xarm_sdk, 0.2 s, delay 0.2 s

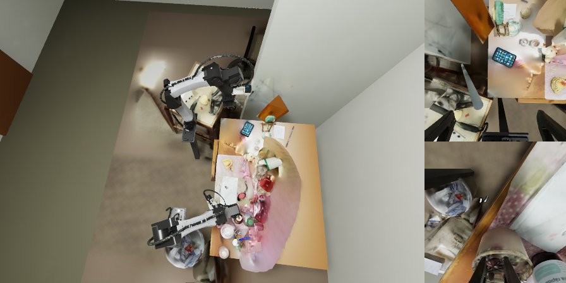R 227 -231 55, 1 -4 -100, 83 56 -2, 20. L 268 355 299, 46 1 -89, 2 -100 0, 93. Camera 193 -210 1236, -3 33 -94, 100 8 0
right.set_servo_cartesian([226.7, -230.9, 55.4, -179.1, 2.4, 123.9])
right.set_gripper_position(185)
left.set_servo_cartesian([268.3, 355.5, 298.8, 179.7, -27.1, 1.3])
left.set_gripper_position(850)

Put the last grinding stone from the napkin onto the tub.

right.set_servo_cartesian([227.1, -230.6, 76.3, -179.0, 2.2, 123.9])
right.set_gripper_position(179)
